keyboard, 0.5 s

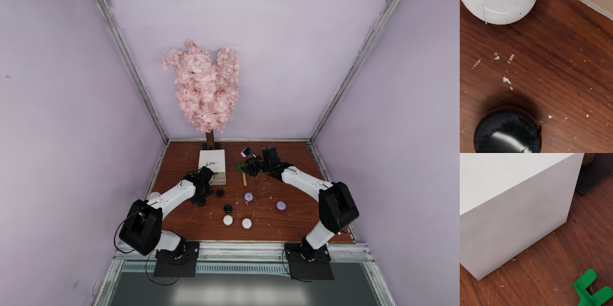R 78 701 501, -68 57 46, 56 0 83, 47. L -161 806 368, -6 97 24, 87 -6 50, 70. Camera 876, -1 77 64, 100 1 0

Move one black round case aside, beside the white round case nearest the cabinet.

R> x1 L> a5 f26 s5 k2 j2
